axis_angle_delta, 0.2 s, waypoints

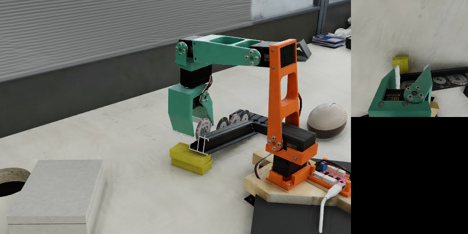R 144 -87 62, 1 -3 -100, -39 -92 2, 37. Camera 20 499 352, 22 -88 -42, -97 -24 -1

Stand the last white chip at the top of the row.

position: 0.0 0.2 -0.2; rotation: 0.53 0.85 -0.03 0.2; gripper: 0.0
